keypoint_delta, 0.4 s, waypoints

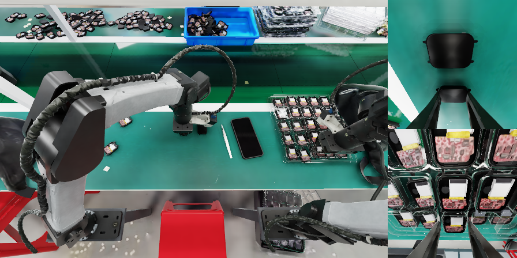R 448 525 165, -1 100 -3, 100 1 0, 47. L -34 546 257, -1 100 0, 1 0 -100, 44. Camera 562, 1 91 42, 100 -1 0

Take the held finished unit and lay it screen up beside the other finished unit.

R500502501495499500504500500 L500500500500500544500500456
